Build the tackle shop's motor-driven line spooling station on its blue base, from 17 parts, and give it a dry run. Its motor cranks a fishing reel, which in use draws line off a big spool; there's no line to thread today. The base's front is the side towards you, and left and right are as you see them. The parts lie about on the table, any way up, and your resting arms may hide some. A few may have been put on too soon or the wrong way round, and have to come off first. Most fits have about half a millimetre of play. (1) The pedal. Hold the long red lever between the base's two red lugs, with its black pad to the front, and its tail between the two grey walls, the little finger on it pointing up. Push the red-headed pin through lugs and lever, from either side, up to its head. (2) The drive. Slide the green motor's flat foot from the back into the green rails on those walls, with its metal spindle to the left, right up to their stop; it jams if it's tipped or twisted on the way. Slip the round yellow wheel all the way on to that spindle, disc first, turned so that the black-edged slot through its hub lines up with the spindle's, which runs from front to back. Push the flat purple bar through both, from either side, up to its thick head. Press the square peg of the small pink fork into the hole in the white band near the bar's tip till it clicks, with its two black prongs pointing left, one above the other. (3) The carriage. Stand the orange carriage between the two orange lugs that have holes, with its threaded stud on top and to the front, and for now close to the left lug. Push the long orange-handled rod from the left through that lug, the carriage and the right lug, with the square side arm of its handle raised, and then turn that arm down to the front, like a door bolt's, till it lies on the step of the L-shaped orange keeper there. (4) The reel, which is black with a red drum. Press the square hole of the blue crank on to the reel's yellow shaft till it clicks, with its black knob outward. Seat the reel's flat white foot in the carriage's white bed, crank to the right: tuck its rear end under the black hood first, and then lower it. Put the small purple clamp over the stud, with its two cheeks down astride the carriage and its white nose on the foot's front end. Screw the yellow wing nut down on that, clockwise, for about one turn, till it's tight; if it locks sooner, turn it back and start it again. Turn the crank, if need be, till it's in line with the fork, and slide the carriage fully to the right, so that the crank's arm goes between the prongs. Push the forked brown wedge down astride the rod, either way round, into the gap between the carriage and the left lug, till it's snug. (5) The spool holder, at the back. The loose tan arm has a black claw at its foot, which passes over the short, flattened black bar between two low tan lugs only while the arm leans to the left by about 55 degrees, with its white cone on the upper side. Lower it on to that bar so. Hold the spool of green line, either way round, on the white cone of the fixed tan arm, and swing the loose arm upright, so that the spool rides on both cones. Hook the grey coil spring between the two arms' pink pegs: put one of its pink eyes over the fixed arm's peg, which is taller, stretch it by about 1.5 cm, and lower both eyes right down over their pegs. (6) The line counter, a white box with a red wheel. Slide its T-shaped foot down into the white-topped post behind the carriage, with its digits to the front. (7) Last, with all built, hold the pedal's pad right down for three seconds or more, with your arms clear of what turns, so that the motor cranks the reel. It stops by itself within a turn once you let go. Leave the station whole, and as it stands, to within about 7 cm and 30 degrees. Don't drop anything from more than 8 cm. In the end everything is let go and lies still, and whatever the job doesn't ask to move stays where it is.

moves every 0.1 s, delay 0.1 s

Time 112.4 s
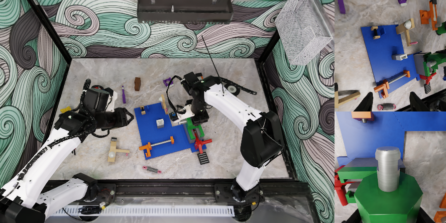C562 R529700348498600502472498596058 L460678339545578543587450500050

R518504449483500493490
R519504446482500493490
R519504444481500492490
R520504443481500492490
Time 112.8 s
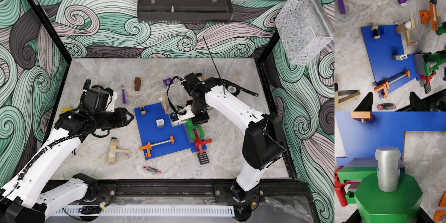C562 R529700348497600504472495596058 L460678339545578543587450500050

R521505441480500492490
R521505438479499492490
R521505437478499491490
R522505435477499491490
